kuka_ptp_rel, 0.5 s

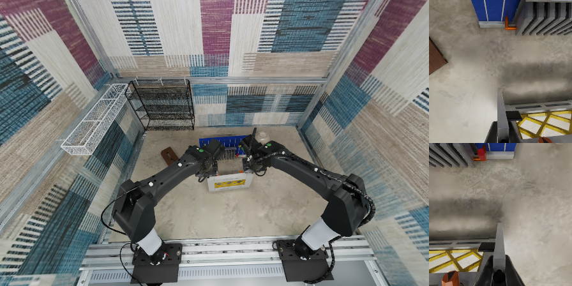R joints 34 97 81 -58 11 30, 324 -123 139, 30 0 -95, 4 -100 2, 10. L joints -39 100 82 -58 -9 -40, 311 87 136, 29 -4 -96, 3 -100 5, 10. Camera -46 56 799, 63 -1 -77, -3 -100 -1

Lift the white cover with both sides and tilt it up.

R: PTP_REL {A1 0.08, A2 -0.43, A3 1.08, A4 -1.40, A5 -0.39, A6 0.26}
R: GRIP(26.8)
L: PTP_REL {A1 -0.44, A2 -0.40, A3 0.95, A4 -1.41, A5 0.37, A6 -0.28}
L: GRIP(27.2)
